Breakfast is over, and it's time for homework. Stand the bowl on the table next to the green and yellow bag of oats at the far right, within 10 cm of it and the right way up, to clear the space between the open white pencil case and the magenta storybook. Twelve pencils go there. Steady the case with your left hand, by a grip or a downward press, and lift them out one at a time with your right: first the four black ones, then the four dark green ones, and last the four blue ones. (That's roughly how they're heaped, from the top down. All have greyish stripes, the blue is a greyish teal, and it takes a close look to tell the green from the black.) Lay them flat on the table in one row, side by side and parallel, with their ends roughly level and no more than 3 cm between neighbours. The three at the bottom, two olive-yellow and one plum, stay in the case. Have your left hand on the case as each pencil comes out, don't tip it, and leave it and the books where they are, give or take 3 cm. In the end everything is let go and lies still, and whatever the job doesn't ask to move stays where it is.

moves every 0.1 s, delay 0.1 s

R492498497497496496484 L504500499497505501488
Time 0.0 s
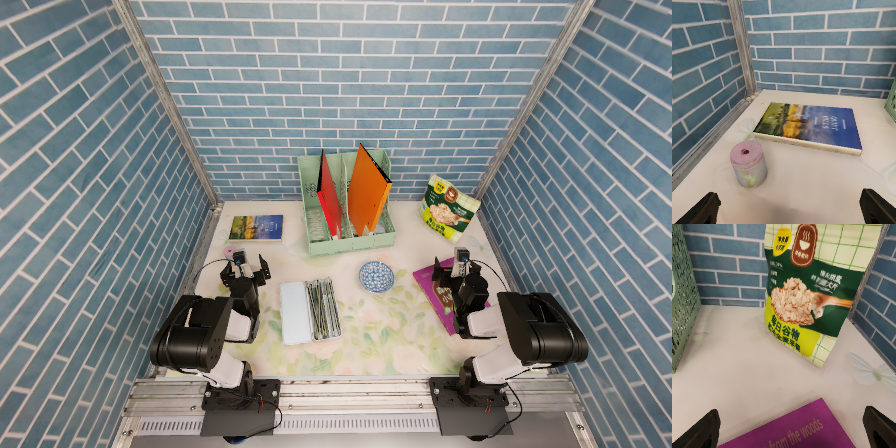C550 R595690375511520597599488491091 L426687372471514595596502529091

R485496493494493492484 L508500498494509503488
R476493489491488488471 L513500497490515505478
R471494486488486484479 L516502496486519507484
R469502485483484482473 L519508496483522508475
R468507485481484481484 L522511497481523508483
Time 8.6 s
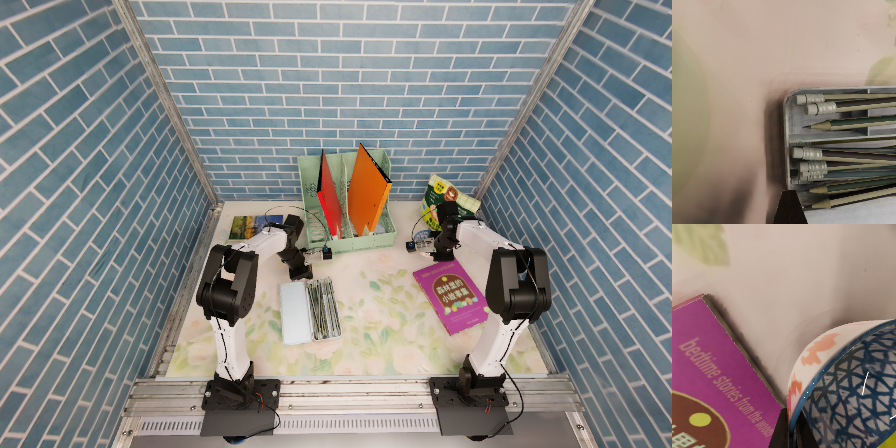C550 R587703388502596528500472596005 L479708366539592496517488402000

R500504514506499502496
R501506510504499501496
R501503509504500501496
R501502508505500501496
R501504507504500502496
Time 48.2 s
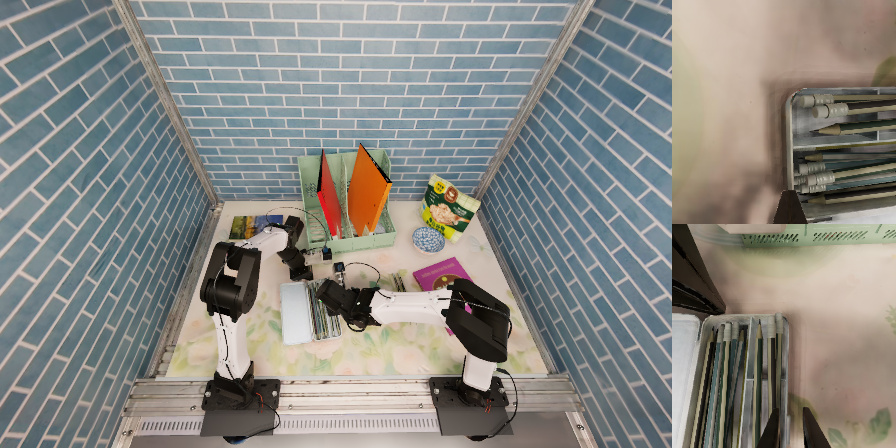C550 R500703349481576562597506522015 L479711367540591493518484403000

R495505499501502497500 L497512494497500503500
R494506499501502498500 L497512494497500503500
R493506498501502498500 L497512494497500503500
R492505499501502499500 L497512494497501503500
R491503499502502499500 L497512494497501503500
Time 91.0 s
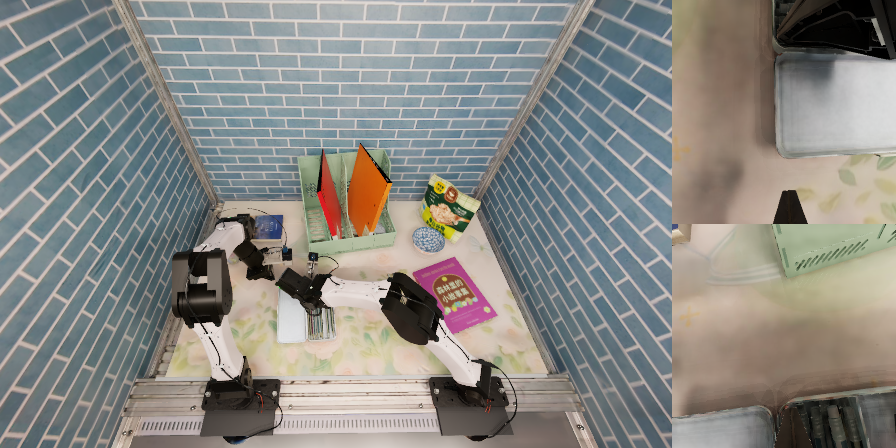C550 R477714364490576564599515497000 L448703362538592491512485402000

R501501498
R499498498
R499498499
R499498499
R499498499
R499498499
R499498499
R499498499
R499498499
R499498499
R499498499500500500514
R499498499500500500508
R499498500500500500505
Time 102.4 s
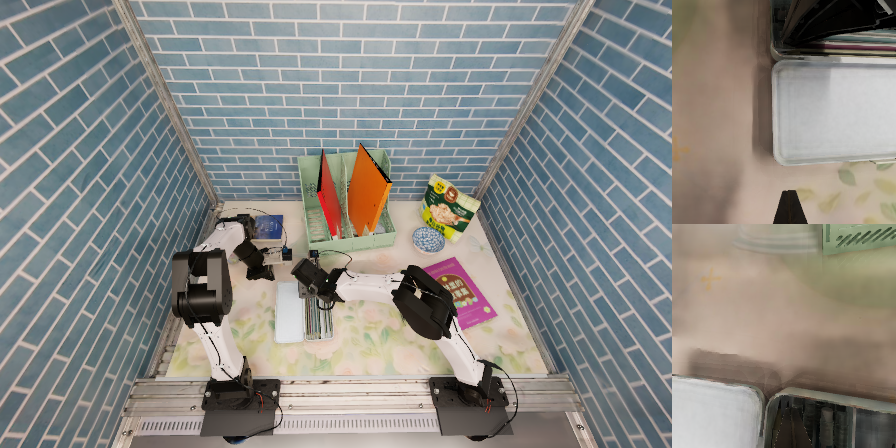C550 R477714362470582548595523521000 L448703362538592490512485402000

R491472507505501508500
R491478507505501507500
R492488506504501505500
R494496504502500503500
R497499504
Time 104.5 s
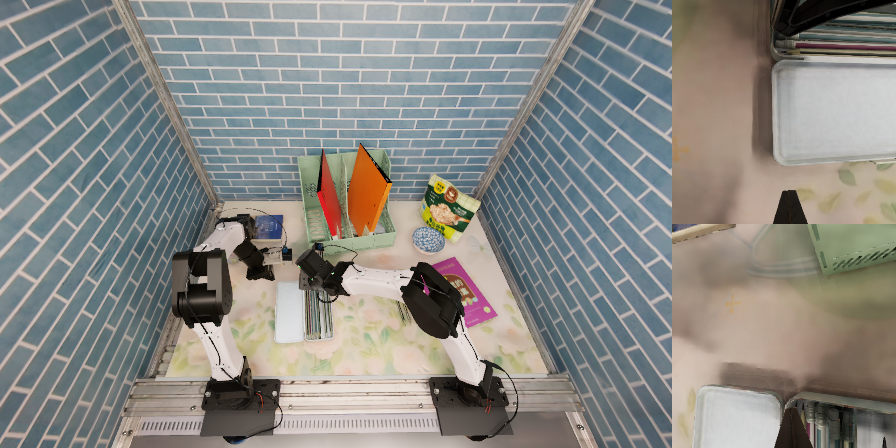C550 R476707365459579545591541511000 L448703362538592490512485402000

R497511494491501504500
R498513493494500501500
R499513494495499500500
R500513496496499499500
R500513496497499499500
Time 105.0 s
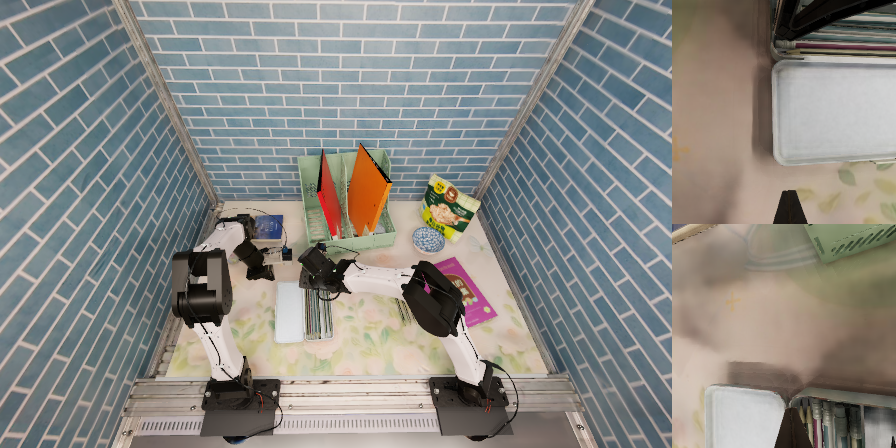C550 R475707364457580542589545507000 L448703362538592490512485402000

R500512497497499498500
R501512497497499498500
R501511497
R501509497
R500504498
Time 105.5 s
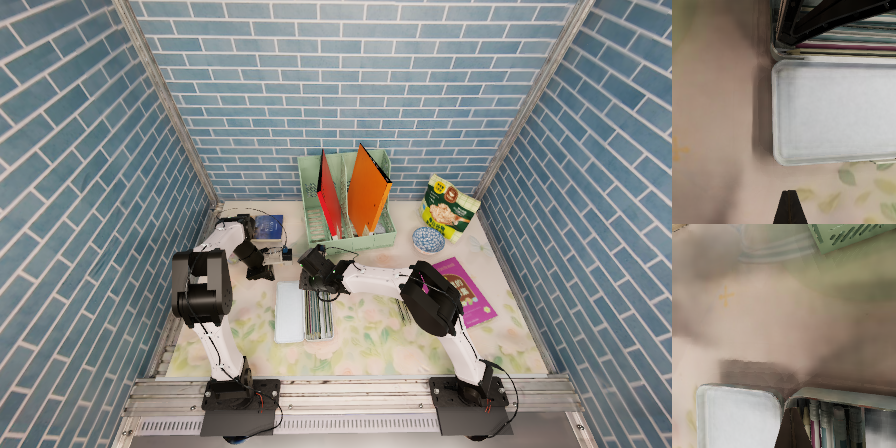C550 R475710363457581539590544507000 L448703362538592490512485402000

R500501499
hold
hold
hold
hold
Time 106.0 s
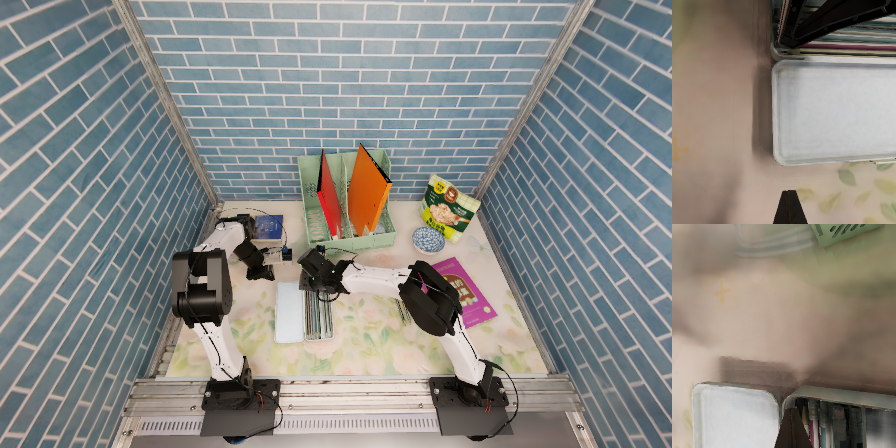C550 R475710363458582539590543507000 L448703362538592490512485402000

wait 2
R501504500
R501507500
R501508500500500499500
R502510500
R502510499499500499500
R501507500
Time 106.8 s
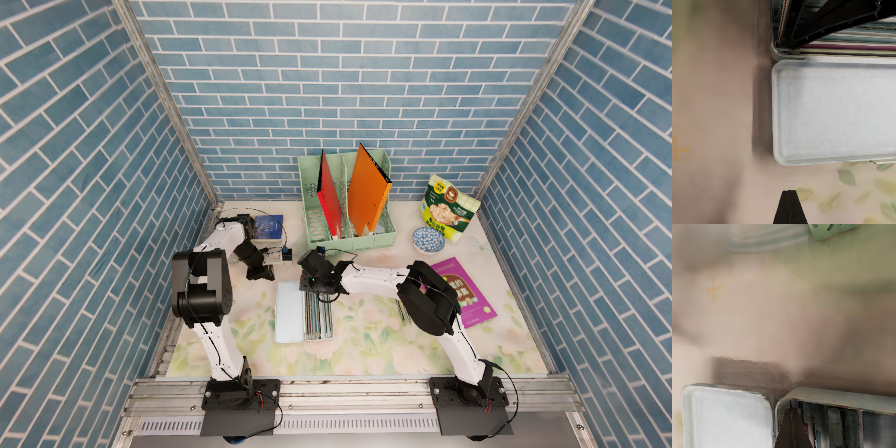C550 R475712363459583538590542506000 L448703362538592490512485402000

R501507499
R501507499500500499500
R501506499
R501505499
R500503500
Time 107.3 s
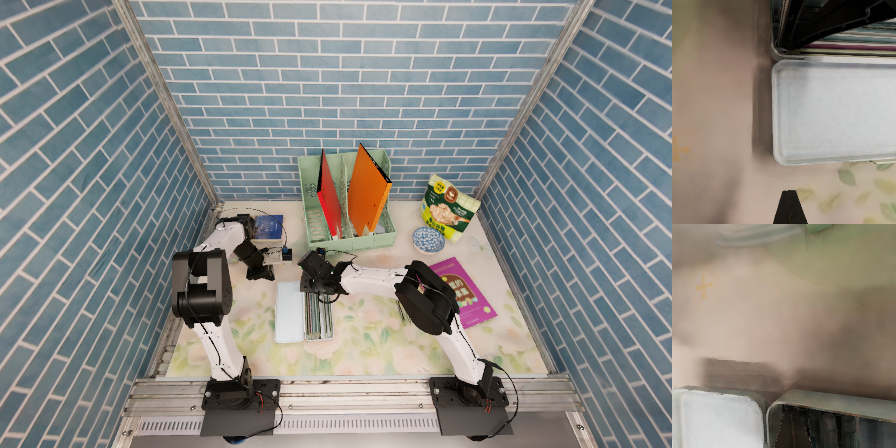C550 R476714363460583537591541506000 L448703362538592490512485402000

R500502500
hold
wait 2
R500503500
R500504500
R500505500
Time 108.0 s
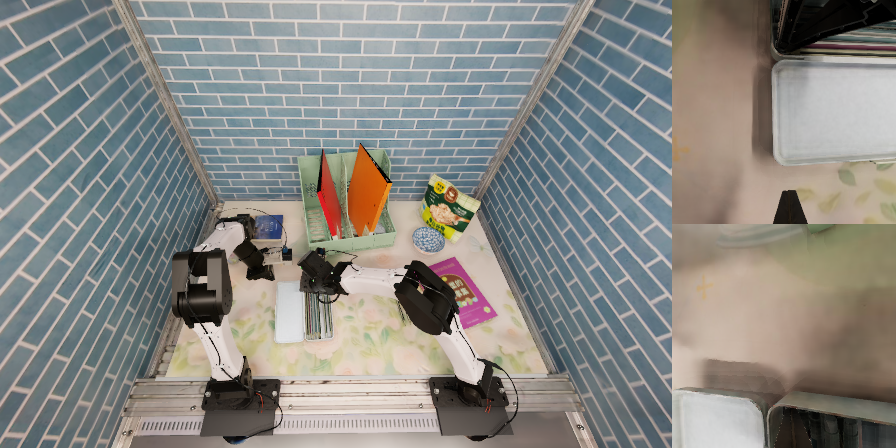C550 R475714363459583538591542506000 L448703362538592490512485402000

R500506500
R499504500
R499502501501500501500
R498501501
R498501501
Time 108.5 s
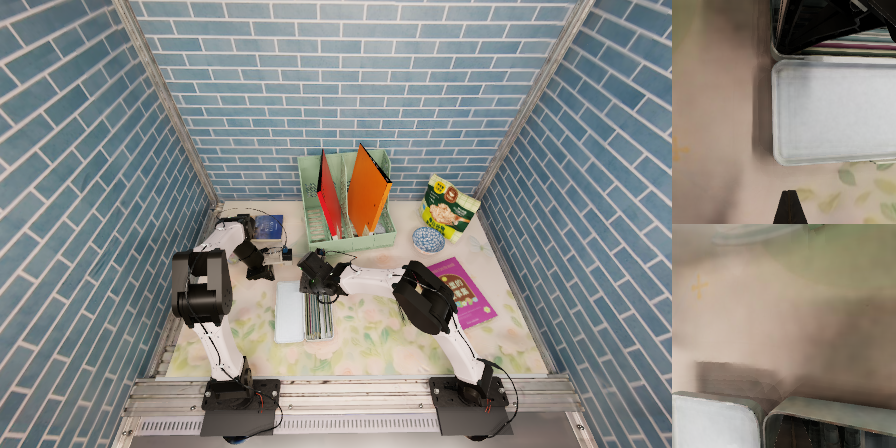C550 R475715364458582538590543506000 L448703362538592490512485402000

R500502500
R500502499
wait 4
R500501498
R499502497
R499502497
R500503497
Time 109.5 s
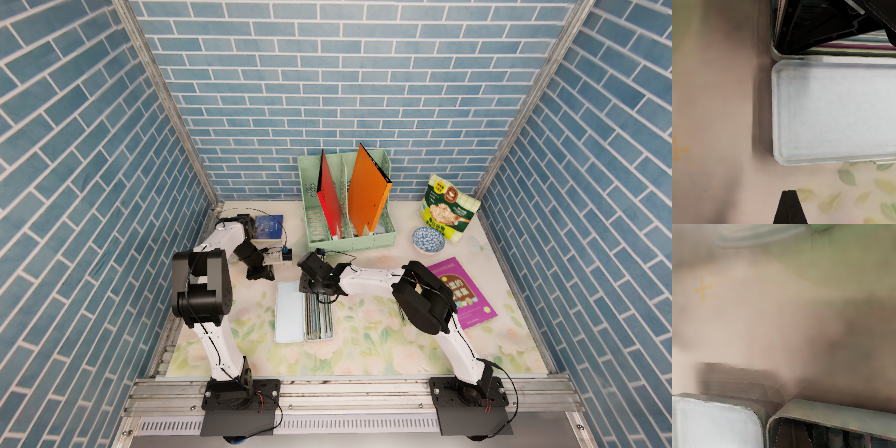C550 R474715364458582538590543506000 L448703362538592490512485402000

R500503497
R500504497
R500503497
R500503497
R500503497
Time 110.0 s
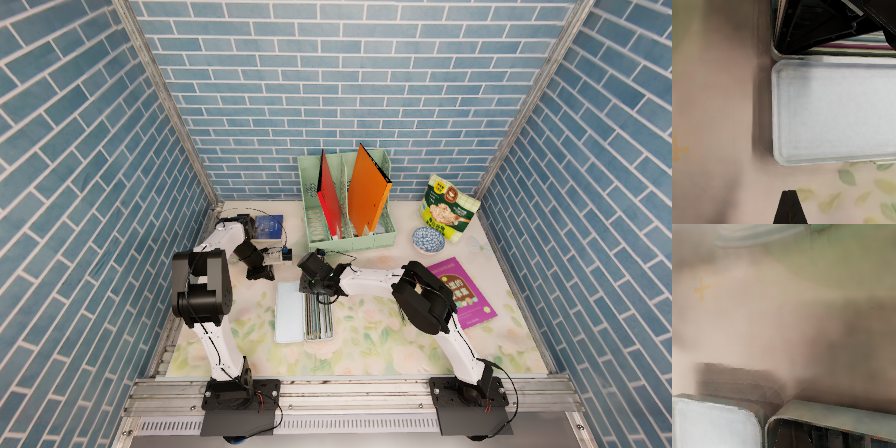C550 R474716364458582539590543506000 L448703362538592490512485402000

R500503497
R500503497
R500503497
R500503498
R500503497
R500503497
R500502498
R500502498
R500502498
R500502498
R500502498
R501502498
R501498498
R501493499
R503488499
R504483500500500500500
R505477499
R505470499501500501500
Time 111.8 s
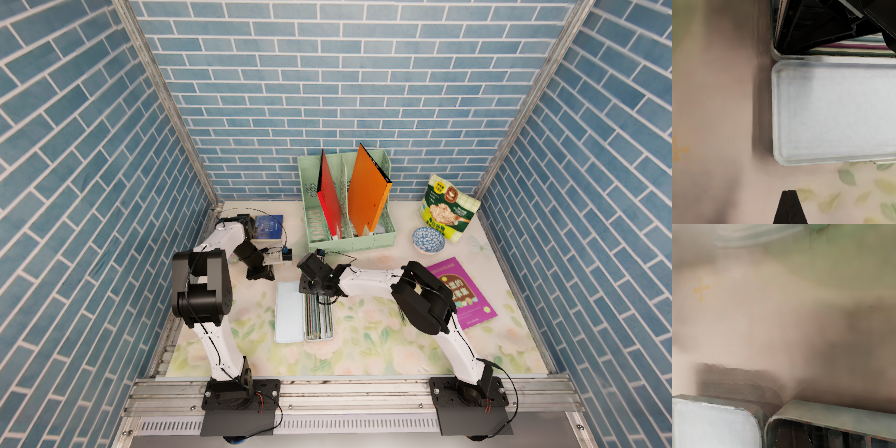C550 R474716364459582539590543506000 L448703362538592490512485402000

R510466491499499494500
R512462485499498488500
R517462476500498485500
R522463470502498485500
R529468467503499485500
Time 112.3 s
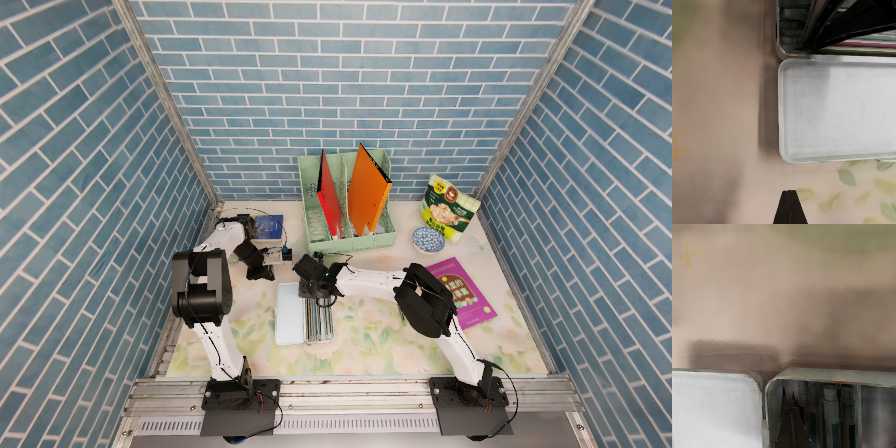C550 R478713352472590532596527509000 L448703362538592490512485402000

R532470470505501486500
R533474472505503486500
R533477473505504487500
R532478472505504487500
R530478479505504489500
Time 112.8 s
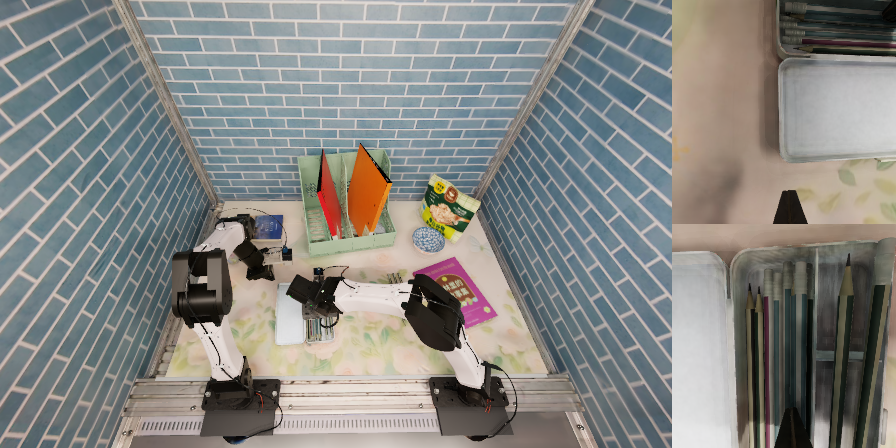C550 R486712336488594531599509512000 L448703362538592490512485402000

R528484486505504491500
R524489494505504493500
R520495501505504496500 L510501501500500499500
R515499506505504498500 L521501502
R513496508505503499500 L531502502501501498500
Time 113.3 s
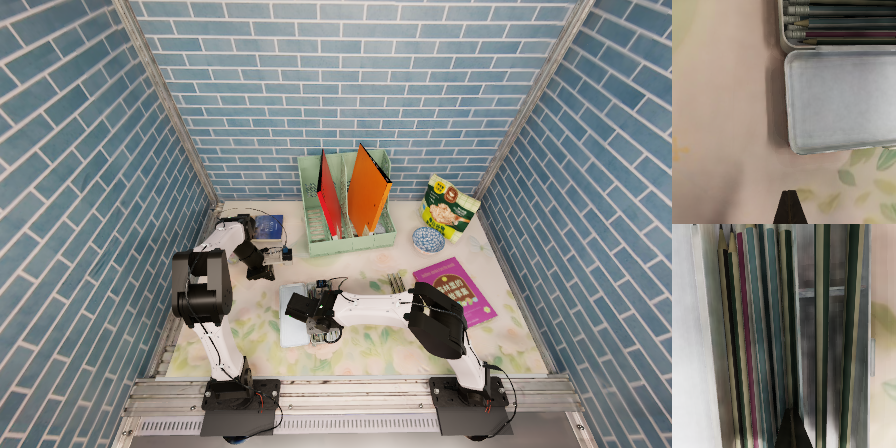C550 R490714331493594533599503511000 L451703362538592490511485402000

R513496508504503498500 L536502502501500497500
R517496507503502498500 L536502503501499496500
R521496507502501497500 L534501505501498496500
R525495507502500497500 L535500506502498496500
R530496508501500496500 L536501505501499496500
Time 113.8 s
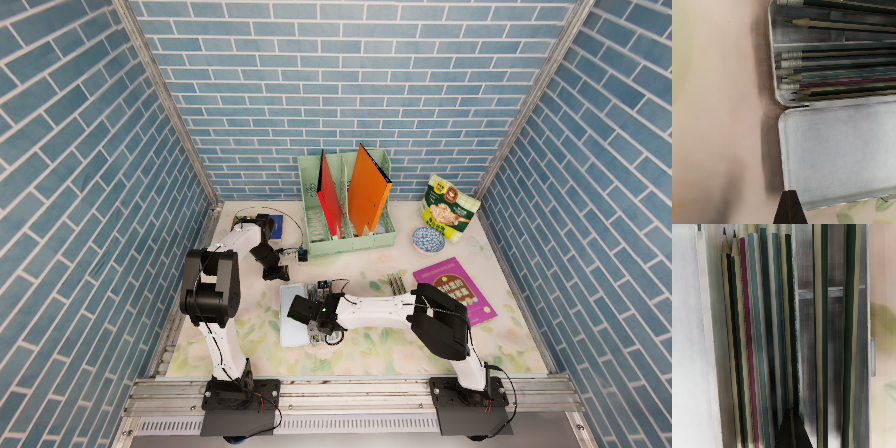C550 R490713331490593535599506512000 L465704362540591490509485401000

R533496508501500495500 L536502505501499496500
R533496508501499494500 L536503505501499496500
R527496507501499494500 L525502506501498497500
R523496507500500494500 L515501506501498497500
R519489506500500495500 L506499506501498498500
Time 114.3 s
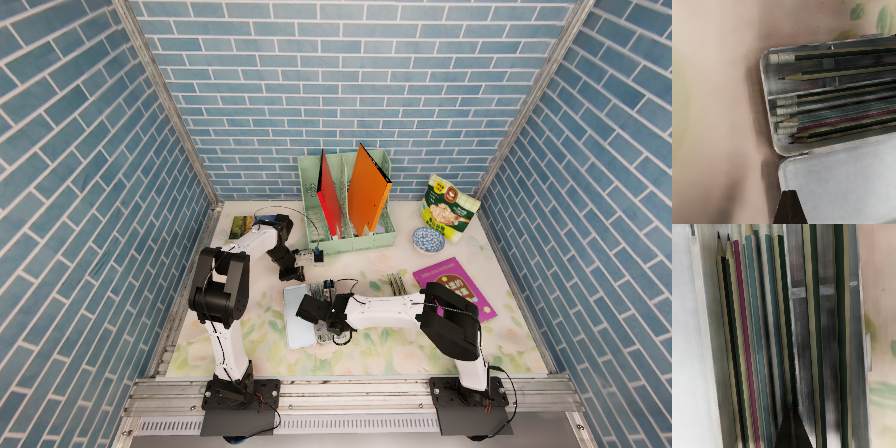C550 R494713331490593536599506514000 L474704362541590489508485401000

R518482506500500495500 L504499506
R514478502500500495500 L503499505
R508474499501499495500 L503499505
R497475493501499497500 L503499505
R488477491 L502499504
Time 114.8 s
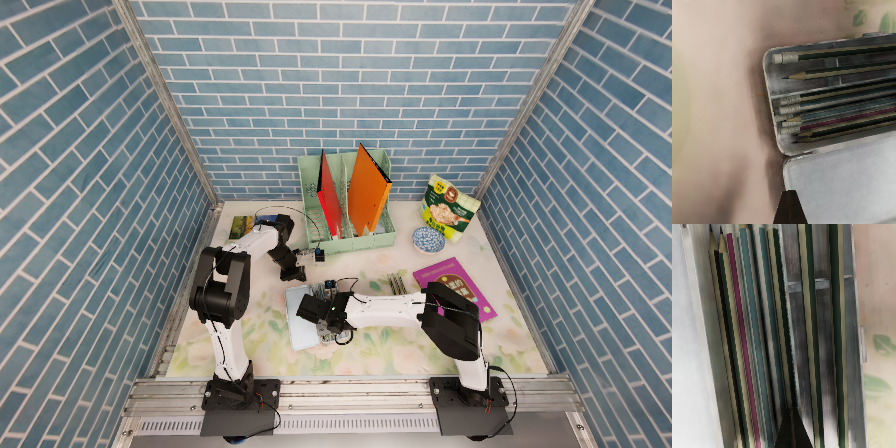C550 R497712330495594533599500515000 L475705362542590490509485402000

R485482489 L501499504
R491488496503501501500 L501498503
R495490500503502500500 L501498502
R495488502503502501500
R493487502504502501500
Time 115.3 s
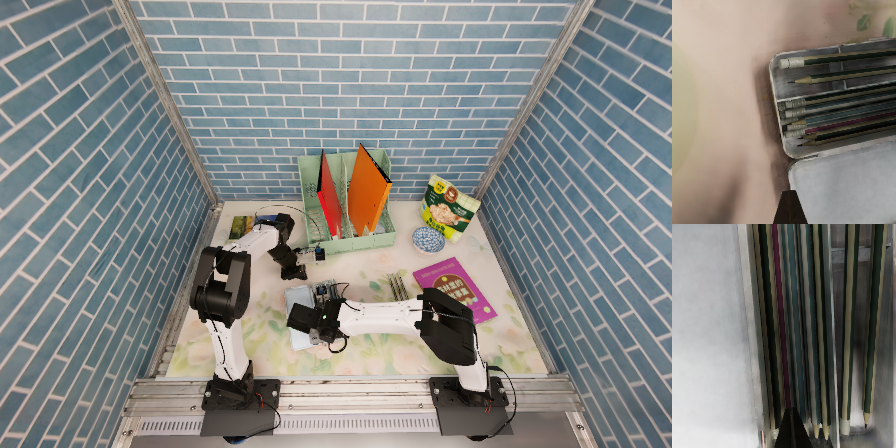C550 R492711324494594533598500518000 L475704363543590491509486401000

R491487502504502502500
R491486502504502502500
R492486504504502502500
R493486504504502502500
R494486505504502502500
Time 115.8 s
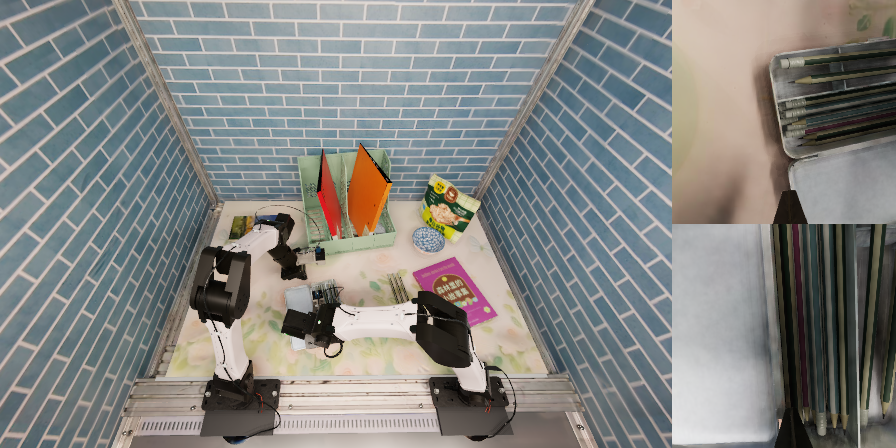C550 R489711321493594532598500519000 L475704363543590491509486401000

R496486507504503502500
R498486509504503502500
R498486510504503502500
R498486510504502502500
R498486510504502501500
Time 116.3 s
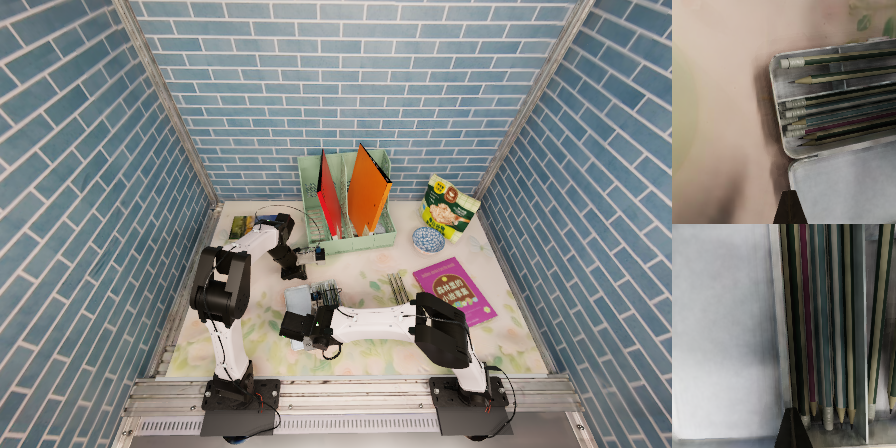C550 R488711320494594532598501518000 L475704363543590491509486401000

R499488510504502501500
R500491507503501501500
R501495504
R501496503
R501496502
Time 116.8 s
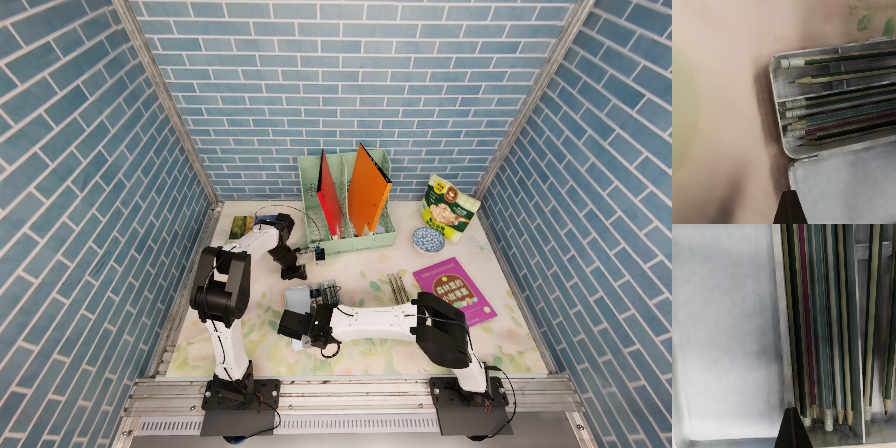C550 R487709322494593535598500517000 L475704363543590491509486401000

R500496501
R500497501
R500497500
R500497500
R500497500
R500497500
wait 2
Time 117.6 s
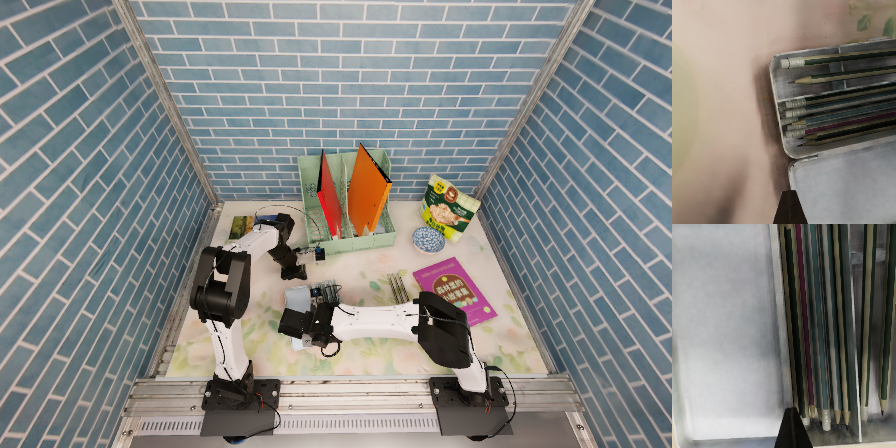C550 R487707322493593536599501517000 L475704363543590491509486401000

R501502499
R501502499
R501502499
R501502499
R501502499
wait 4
L486499496500497501500
L472498492500495502500
R499496503499500501500 L460497487500493503500
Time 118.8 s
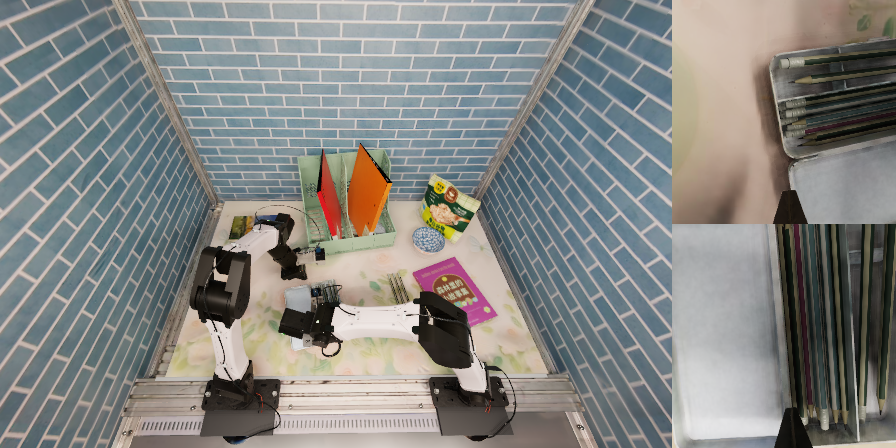C550 R488708322493593536599501517000 L473704363543590491510485402000

R499491507498500502500 L452496484500492503500
R498489508498500502500 L460497485500495504500
R494488519494499506500 L462498484500497504500
R490489528491498509500 L461500482499497504500
R487489537489498513500 L470501484499498504500
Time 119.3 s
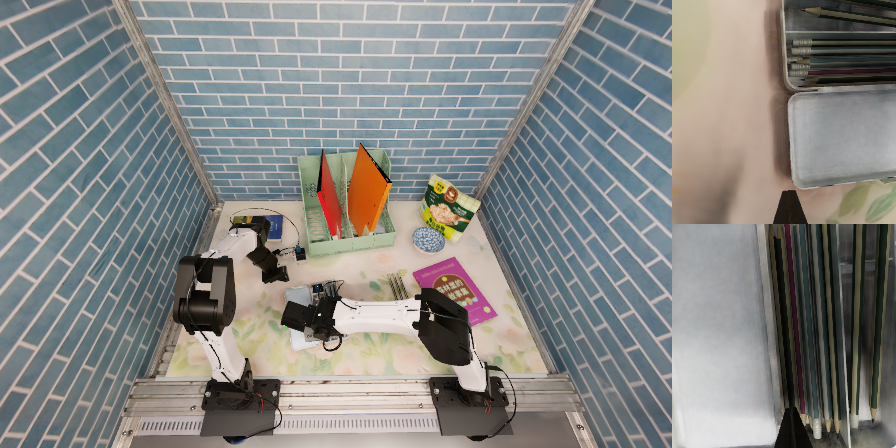C550 R490707329492595530599503515000 L456702359542591496523486404000

R484490540488497514500 L481501487499500503500
R479492538487496515500 L494501490500502502500
R476494536487494516500 L498502491499503502500
R477502535486494514500 L498502491
R482510531486494512500 L498502492
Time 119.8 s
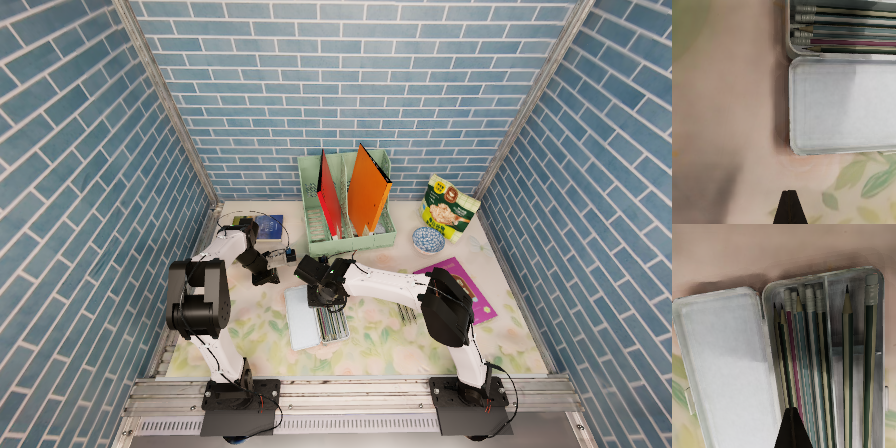C550 R486703348476596517597522513000 L453702358540591496524486404000

R484511519489494509500 L498501493
R486510513489494508500 L499500496
R486508512490494507500 L500500498
R485508513491495507500
R490509509493496505500
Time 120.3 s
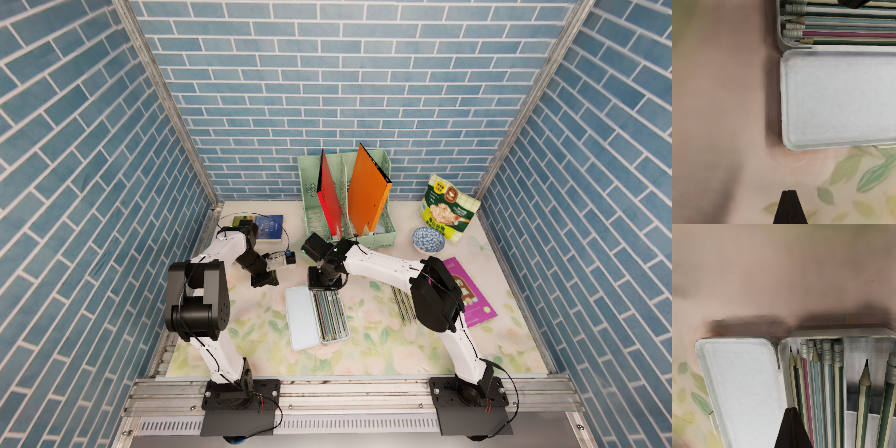C550 R483704356467594506594532513000 L452703357539592495523486404000

R494512506495497503500
R493513503496497503500
R491514504497497503500
R491512505498498503500
R491513507499499503500
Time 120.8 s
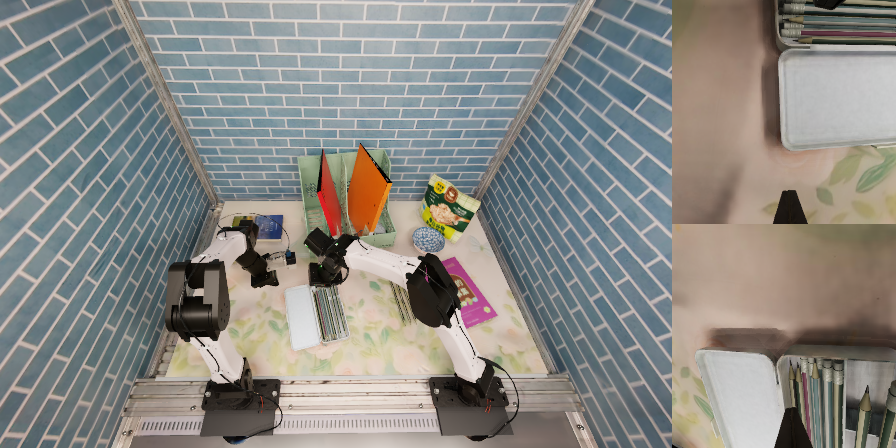C550 R484706357466594503593533513000 L452703357539592495523486404000

R490512508500499503500
R489514509500499504500
R490515509500499503500
R491513507500499503500
R491511505499498503500
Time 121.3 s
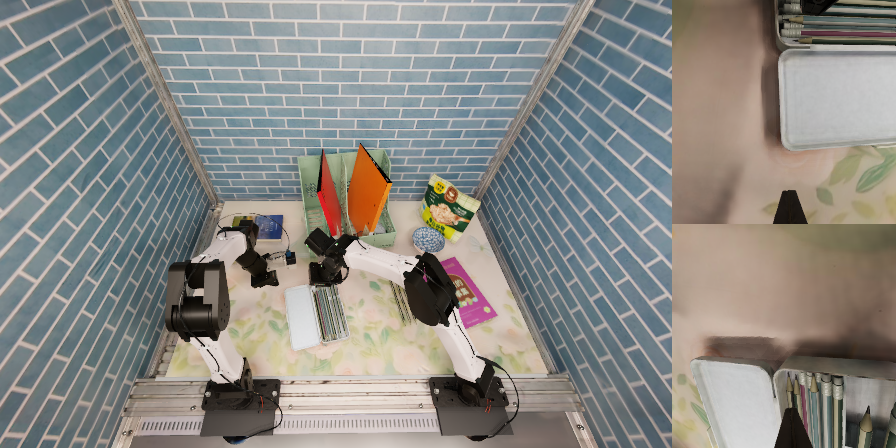C550 R484708359465594504593534514000 L452703357539592495523486404000

R491509504499498503500
R492509503
R492509503
R492509503
R493507503
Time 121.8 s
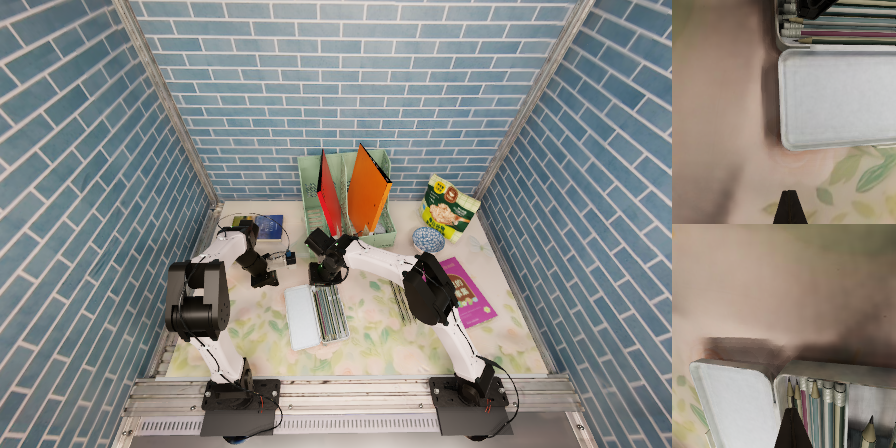C550 R483710359464593502592535514000 L452703357539592495523486404000

R495503503
R496498502
R498497502
hold
hold
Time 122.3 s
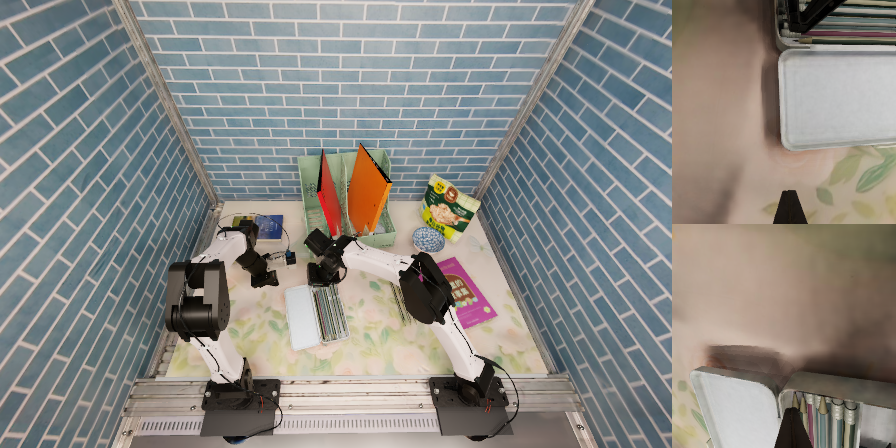C550 R481710360462593502592537515000 L452703357539592495523486404000

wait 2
R501503499
R501506499499501498500
R501508499
R501511499
R501513499
R501511499
R501508500
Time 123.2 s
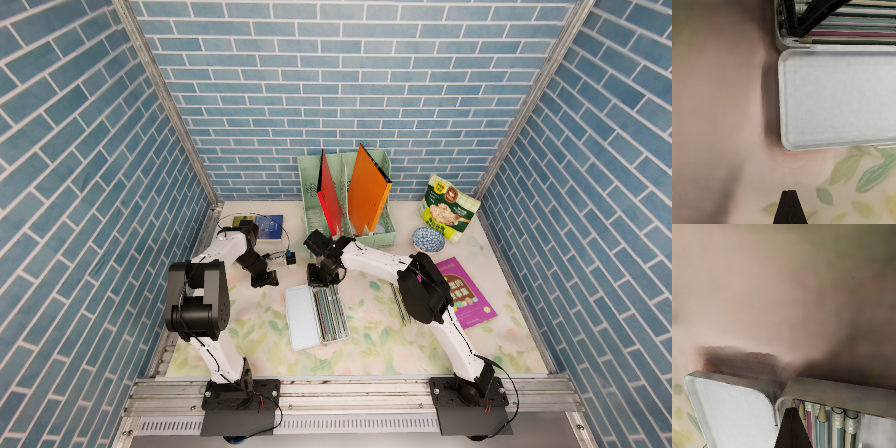C550 R481712360463593502592537515000 L452703357539592495523486404000

R501507499
R502507499
R502507499
R502506499
R502505499
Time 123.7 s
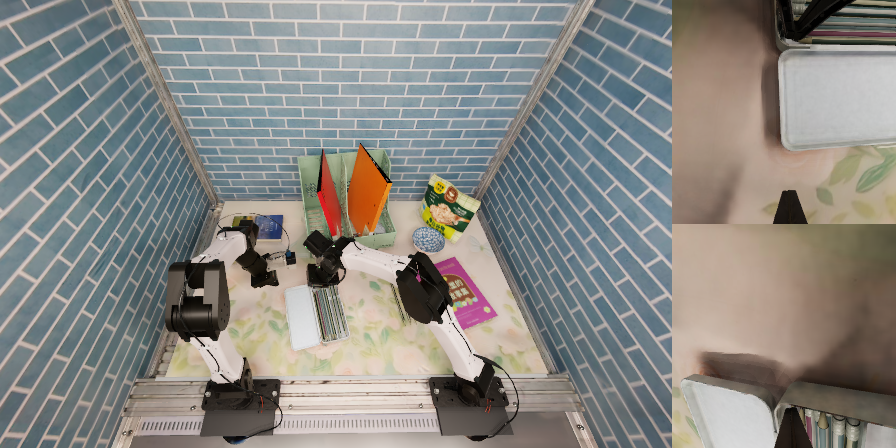C550 R481713360463593502592537515000 L452703357539592495523486404000

R501504499
R501503498
R501502498
R501501498
R501501498
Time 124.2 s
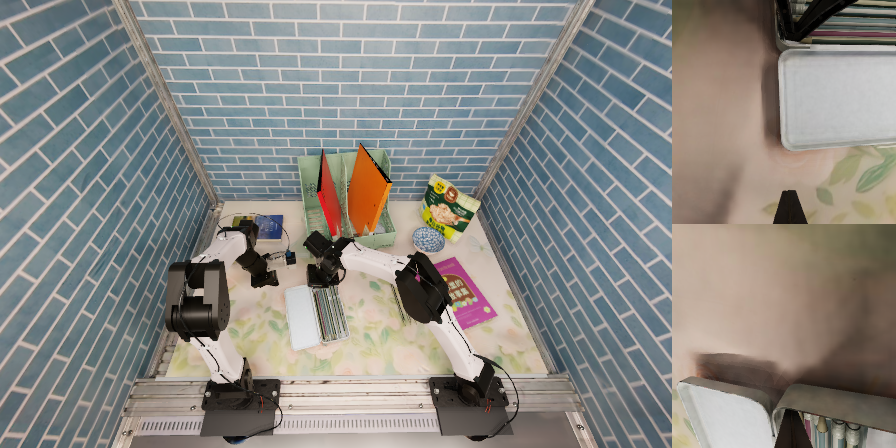C550 R481713360463593501592537514000 L452703357539592495523486404000

R501501499
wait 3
R500504499
R500506500
R499508500
R497509501499499500500
R497507501
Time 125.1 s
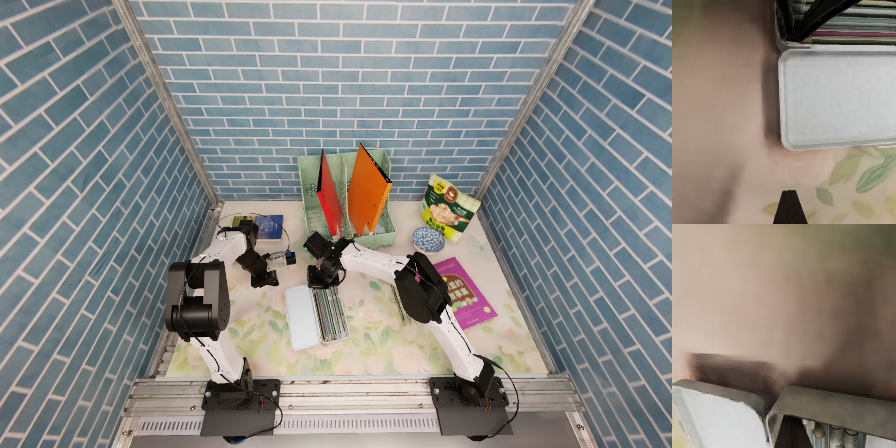C550 R481716359464593500592536513000 L452703357539592495523486404000

R497503501
R497499502
R497499502
R497499502
R497499502
R497499502
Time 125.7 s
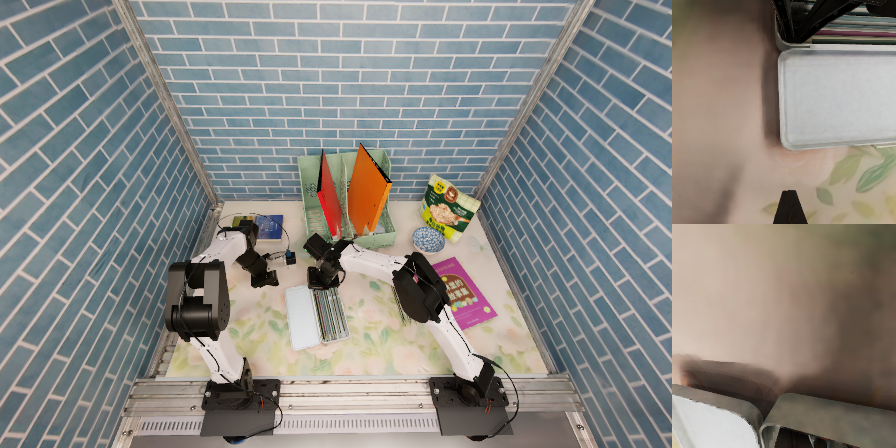C550 R481716360464593500592536513000 L452703357539592495523486404000

R497499502
R498499501
hold
hold
hold
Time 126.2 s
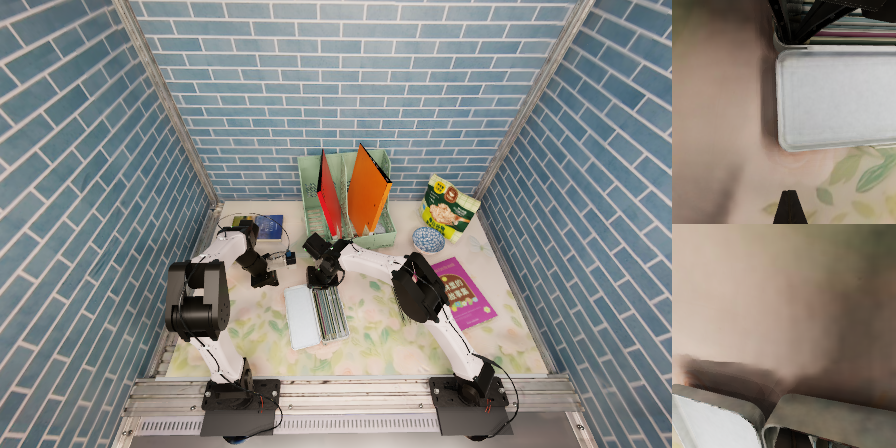C550 R481716360464593500592536514000 L452703357539592495523486404000

L504499486503499502500
L508498472505499504500
L508498472505499504500
L507497474506499506500
L506500475507497507500
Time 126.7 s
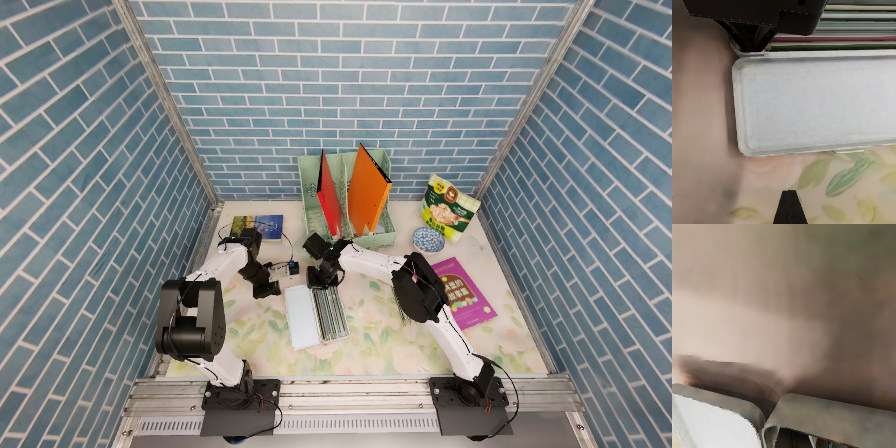C550 R481716360464593500592536514000 L457700345537593500522491403000

L508502466507497508500
L504501477506497507500
L504500480507496507500
L506502478506495508500
L510503467507496509500
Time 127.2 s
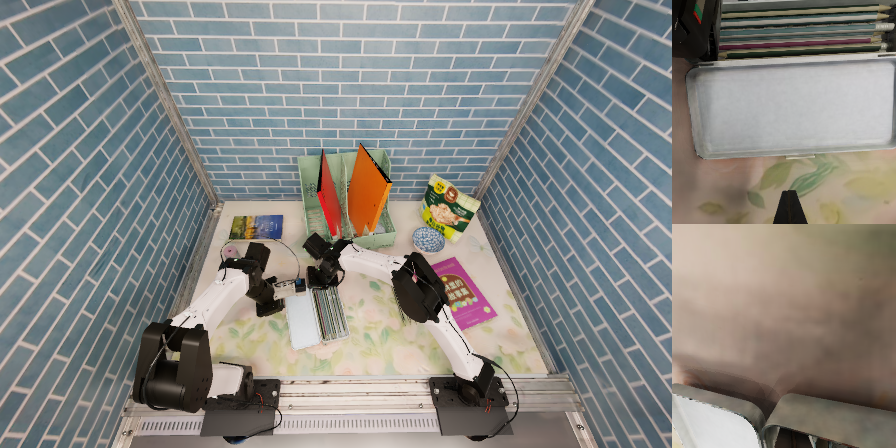C550 R481716360464593500592536514000 L462699331531595507520500402000

L505501478506495508500
L510502485506493508500
L518504487505492510500
L523506485506493510500
L527504496508491509500
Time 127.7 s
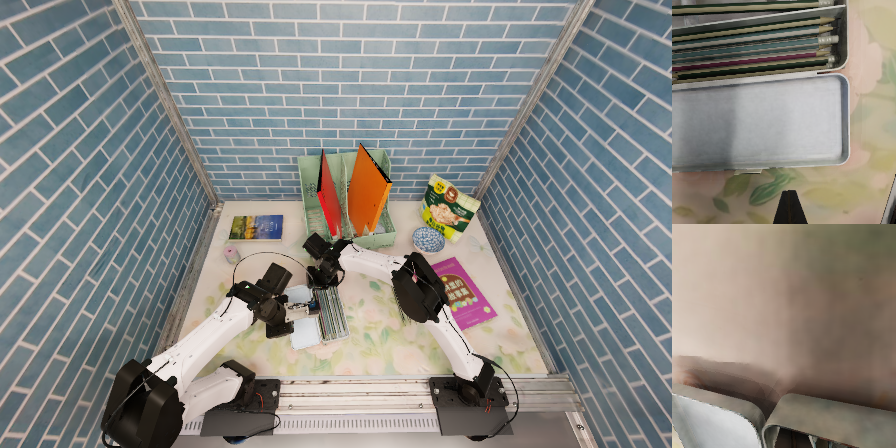C550 R481716360464593500592536514000 L470699320524596511515507401000

L529504508508488509500
L530504515508489508500
L537500522510490506500
L542496526512490504500
L541495526512492503500
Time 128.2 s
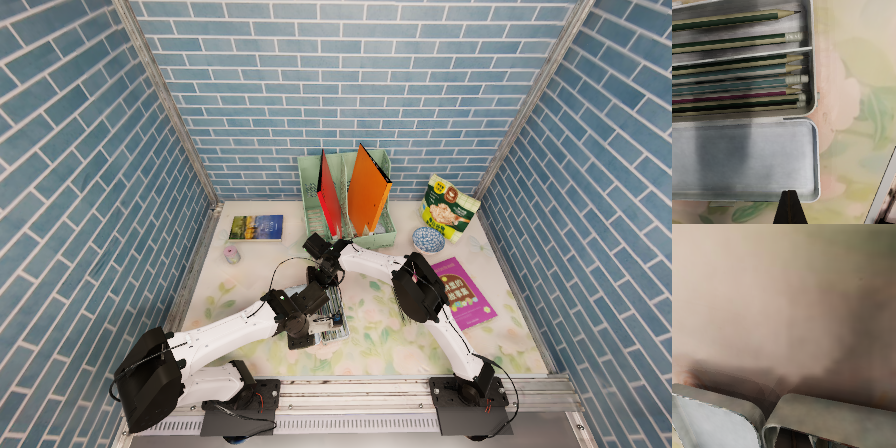C550 R481716360464593500592536514000 L484702318511598516517514402000

L539498525511492503500
L534500523511493502500
L531501521510494502500
L524500519509495501500
L519503518508495500500
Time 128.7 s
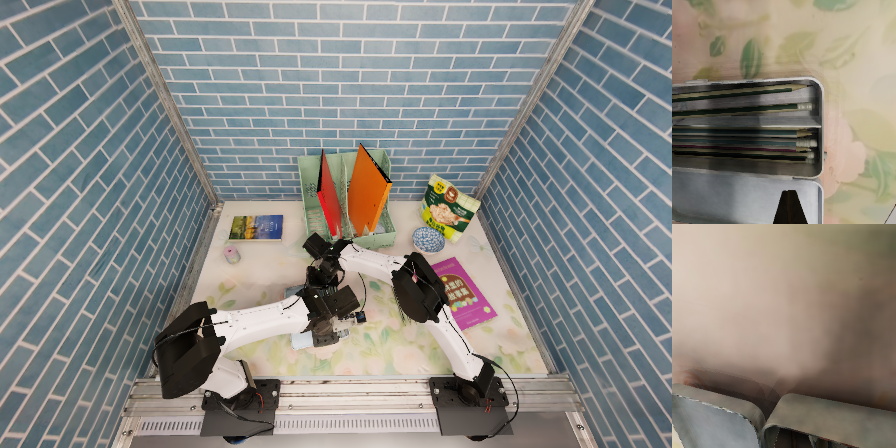C550 R481716360464593500592536514000 L494703321507597521519519404000

L516505516508496499500
L515507515507497499500
L513505514506497499500
L510506514506497499500
L509507513506498499500
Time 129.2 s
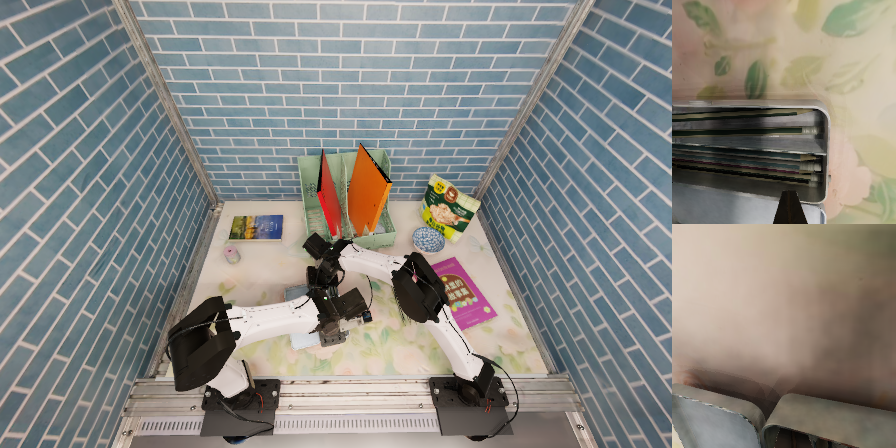C550 R481716360464593500592536514000 L498705323507597524521522405000

L508508513506498498500
L507511511506498499500
L504512510505498500500
L503511509505498501500
L502508509504498501500
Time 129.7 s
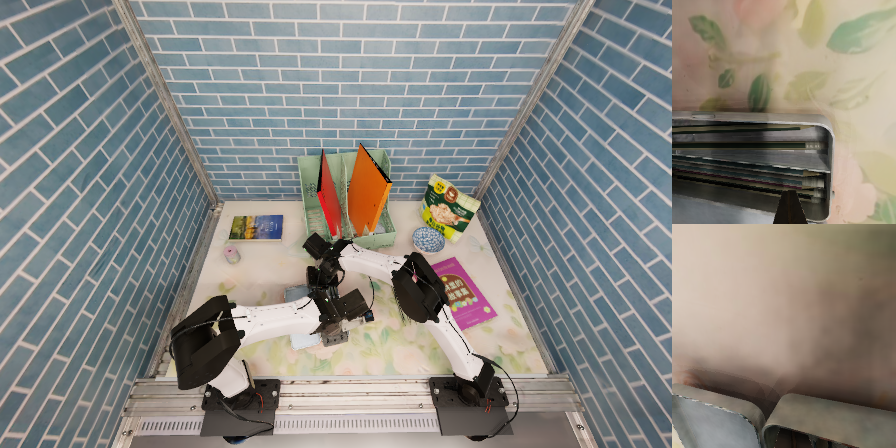C550 R481716360464593500592536514000 L499707324510596525522523405000

L501506509504498501500
L500506509504498501500
L500506508504498501500
L500506508504498501500
L500505507503498501500
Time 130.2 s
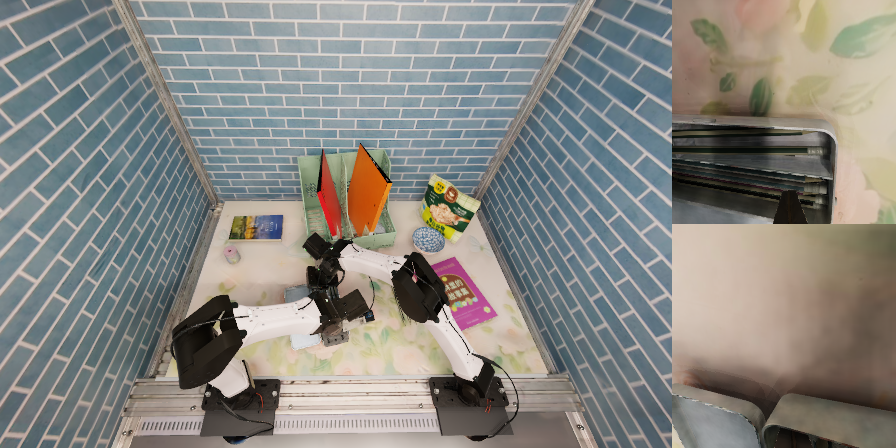C550 R481716360464593500592536514000 L500708325509596527523525406000

L500503505
L500501504
L499500502
hold
hold
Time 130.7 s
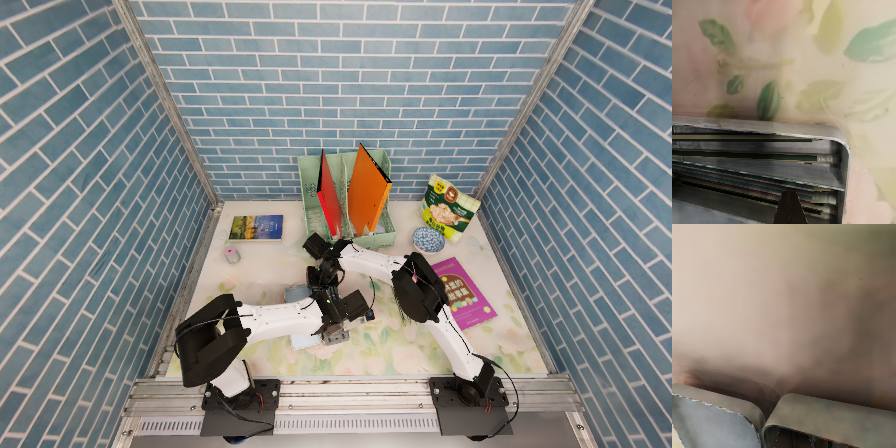C550 R481716360464593500592536514000 L500708326509595529523527406000

hold
L500502499
L501504500
L501505500499500501500
L501506500
L501506500499500502500
L501505500
